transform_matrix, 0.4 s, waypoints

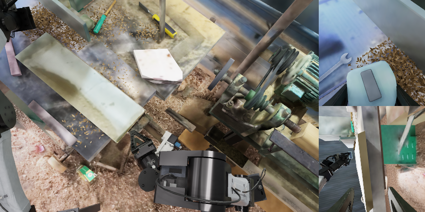R 215 -12 11, 90 34 -28, -26 -10 -96, 52. L 680 323 67, 72 6 -69, 8 -100 0, 64. Camera 57 1 729, 33 -14 -93, -17 -98 9
right matrix: 0.351 -0.263 0.899 0.215 -0.937 -0.098 0.337 -0.012 0.000 -0.960 -0.281 0.011; gripper: 0.052
left matrix: 0.689 0.077 0.721 0.680 0.050 -0.997 0.059 0.323 0.723 -0.004 -0.691 0.067; gripper: 0.064

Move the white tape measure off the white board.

right matrix: 0.351 -0.264 0.899 0.215 -0.937 -0.099 0.336 -0.012 0.000 -0.960 -0.281 0.011
left matrix: 0.734 0.051 0.677 0.674 0.036 -0.999 0.037 0.314 0.678 -0.003 -0.735 0.026; gripper: 0.054
